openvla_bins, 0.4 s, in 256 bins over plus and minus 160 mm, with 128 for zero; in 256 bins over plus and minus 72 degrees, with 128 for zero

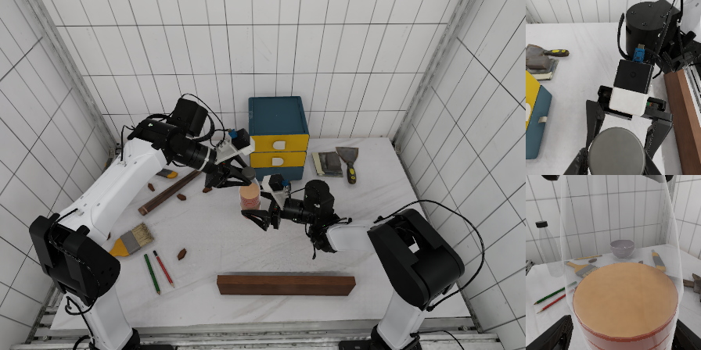R -34 71 757, -96 -16 21, 26 -72 64, 76. L -41 4 680, 81 36 46, 3 77 -64, 35. Camera 805, 0 -64 -77

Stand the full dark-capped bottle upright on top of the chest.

128 128 129 128 129 129 38 128 129 128 127 128 128 0
